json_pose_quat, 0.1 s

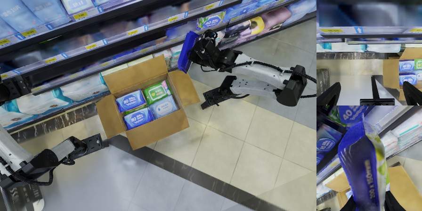R 230 -288 412, 64 13 -76, -43 -76 -49, 35. L 270 445 602, 45 -2 -89, -1 -100 2, 94. Camera -93 17 1251, 16 -6 -98, -36 -93 0
{"right": {"position": [0.230, -0.288, 0.412], "rotation": [0.175, -0.888, 0.300, -0.301], "gripper": 0.035}, "left": {"position": [0.270, 0.445, 0.602], "rotation": [0.009, 0.973, -0.002, 0.229], "gripper": 0.094}}

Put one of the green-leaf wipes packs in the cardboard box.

{"right": {"position": [0.218, -0.252, 0.413], "rotation": [0.076, -0.930, 0.060, -0.355], "gripper": 0.025}}
